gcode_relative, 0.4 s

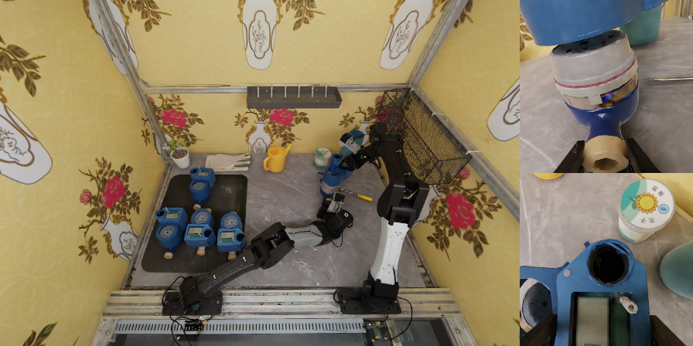R 526 -319 167, 38 38 -84, 67 -74 -3, 68. L 404 -246 31, 96 -16 -25, -21 -96 -19, 32. Camera -138 65 883, 65 1 -76, 0 -100 -1

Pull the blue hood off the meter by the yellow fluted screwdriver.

T1 G91 G1 X0.5 Y0.5 Z5.3 A0.2 B-0.1 C0.2 S49.8
T2 G91 G1 X0.0 Y0.0 Z0.0 A-0.2 B0.0 C0.0 S16.3
